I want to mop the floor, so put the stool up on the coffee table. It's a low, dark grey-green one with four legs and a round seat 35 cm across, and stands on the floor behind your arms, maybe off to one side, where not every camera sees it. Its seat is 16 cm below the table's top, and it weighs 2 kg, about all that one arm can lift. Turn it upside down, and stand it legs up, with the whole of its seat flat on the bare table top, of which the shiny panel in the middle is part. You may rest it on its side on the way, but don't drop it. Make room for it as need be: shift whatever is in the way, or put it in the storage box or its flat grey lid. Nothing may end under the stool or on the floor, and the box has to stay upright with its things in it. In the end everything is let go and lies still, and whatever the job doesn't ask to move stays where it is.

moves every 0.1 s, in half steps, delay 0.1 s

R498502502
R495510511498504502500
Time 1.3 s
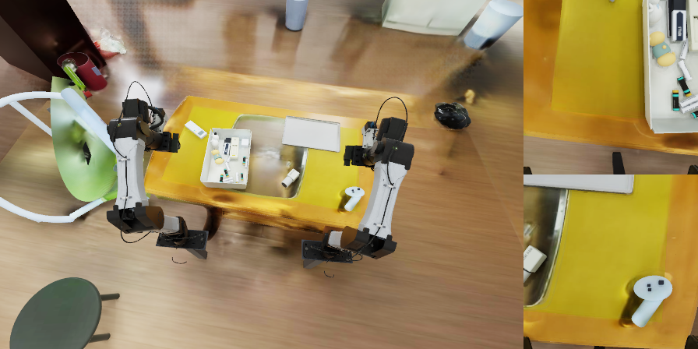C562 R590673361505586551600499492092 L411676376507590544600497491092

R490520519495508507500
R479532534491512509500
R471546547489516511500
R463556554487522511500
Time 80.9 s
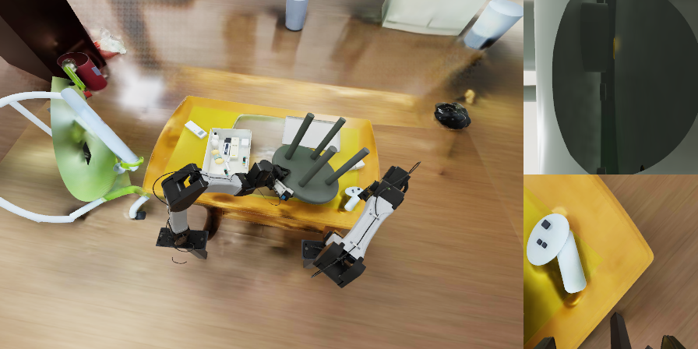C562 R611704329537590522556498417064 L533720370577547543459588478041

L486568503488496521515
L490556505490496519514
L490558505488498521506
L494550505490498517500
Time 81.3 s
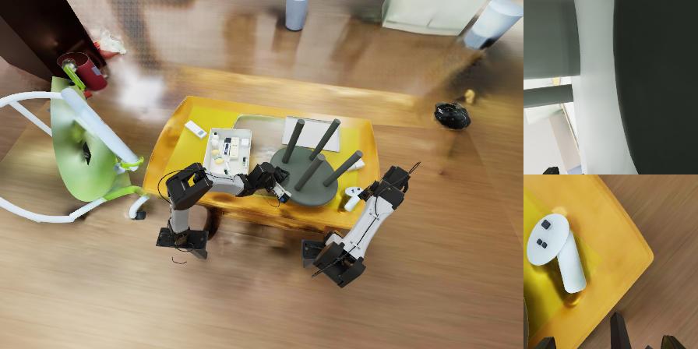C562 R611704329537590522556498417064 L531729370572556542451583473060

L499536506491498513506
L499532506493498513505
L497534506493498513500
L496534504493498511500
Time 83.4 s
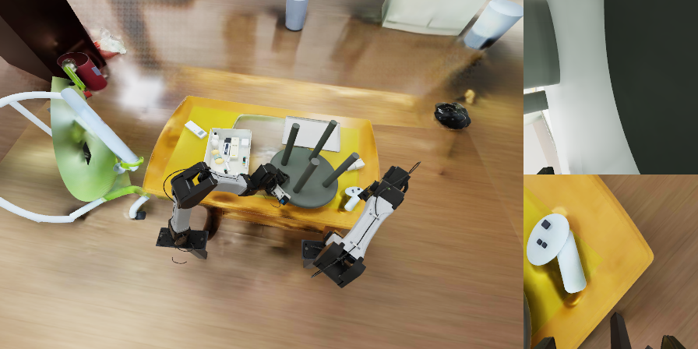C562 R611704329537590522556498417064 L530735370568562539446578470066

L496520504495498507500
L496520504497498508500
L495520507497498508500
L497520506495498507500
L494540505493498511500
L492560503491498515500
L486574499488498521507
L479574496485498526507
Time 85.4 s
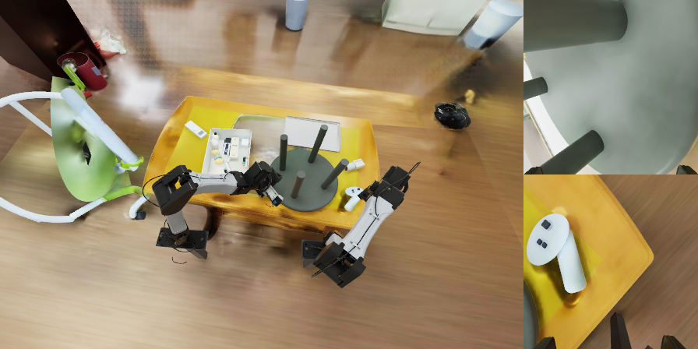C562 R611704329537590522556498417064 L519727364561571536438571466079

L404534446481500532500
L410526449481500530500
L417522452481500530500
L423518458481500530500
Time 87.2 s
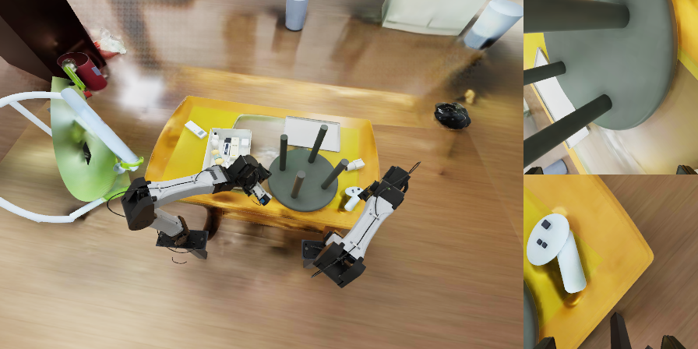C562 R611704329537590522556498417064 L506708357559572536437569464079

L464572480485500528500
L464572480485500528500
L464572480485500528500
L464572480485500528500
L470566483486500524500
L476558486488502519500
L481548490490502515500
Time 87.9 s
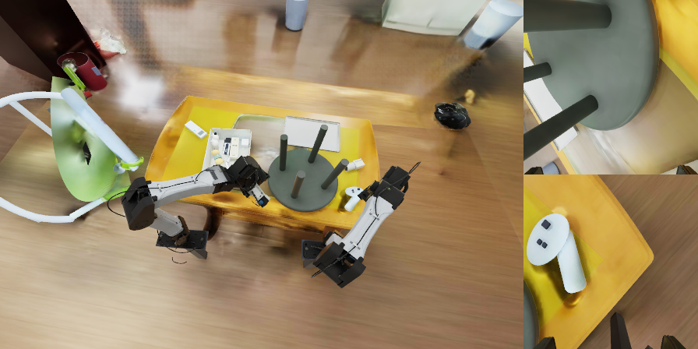C562 R611704329537590522556498417064 L504710355555576533434565462079

L481544490491500515500
L481544492491500513500
L483542492493500513500
L483542492491500513500
L483542492491500513500
L483542492493500513500
L483542492493500513500
L483542492491500513500
L483542492491500513500
L483542492491500513500
L483542492493500513500
L483542492493500513500
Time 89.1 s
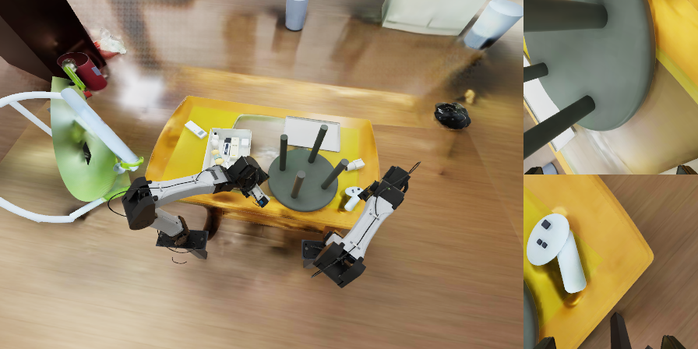C562 R611704329537590522556498417064 L504711355554577533433563462079

L483538492493500511500
L485534493493500511500
L485534493493500511500
L485534493495500511500
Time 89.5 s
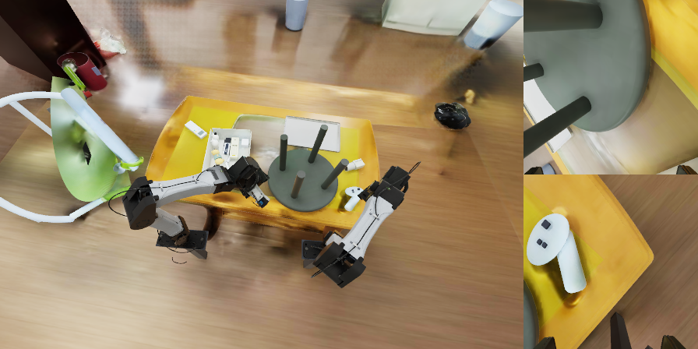C562 R611704329537590522556498417064 L504712355553578532432562461079

L487530493495500509500
L485530493495500509500
L485530493495500509500
L487530493495500509500
L485530493495500509500
L485530493495500509500
L487530493495500509500
L487530493495500509500
L485530493495500509500
L485530493495500509500
L487530493495500509500
L487530493495500509500
L487530493495500509500
L487528493495500509500
L487530493495500509500
L487526495495500507500
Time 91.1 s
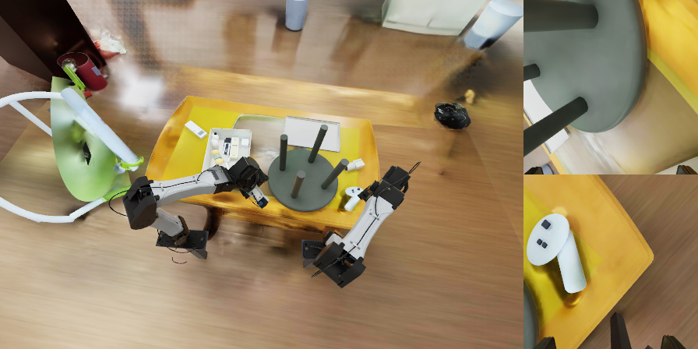C562 R611704329537590522556498417064 L503713355553579532432562461079

L489524495497500506500
L489522495497500506500
L491520495497500506500
L492518497497500506500
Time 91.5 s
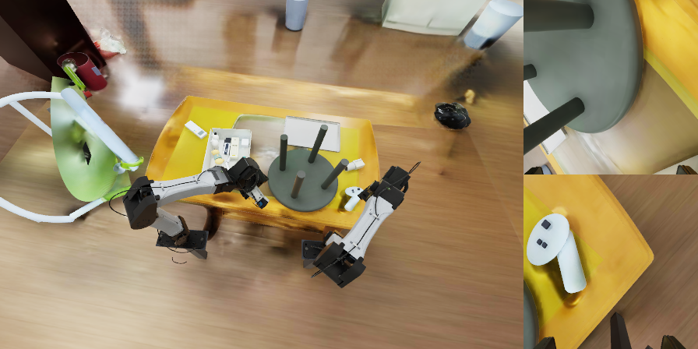C562 R611704329537590522556498417064 L503714355552579532431561461079

done
